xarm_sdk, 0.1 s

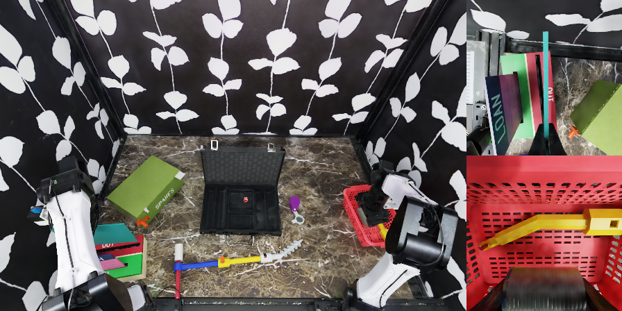R 299 -443 57, 1 -17 -99, -99 -12 1, 65. L 174 457 223, -1 35 -94, 100 9 3, 4. Camera -114 51 893, 64 -1 -77, 0 -100 1
right.set_servo_cartesian([299.2, -443.3, 56.8, 179.6, -9.8, -82.8])
right.set_gripper_position(605)
left.set_servo_cartesian([174.4, 457.5, 223.1, 178.5, -20.6, 95.8])
left.set_gripper_position(33)

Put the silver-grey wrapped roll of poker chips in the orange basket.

right.set_servo_cartesian([303.0, -446.6, 52.9, 181.2, -10.5, -83.1])
right.set_gripper_position(222)
left.set_servo_cartesian([170.0, 464.0, 217.9, 179.6, -20.8, 99.4])
left.set_gripper_position(0)
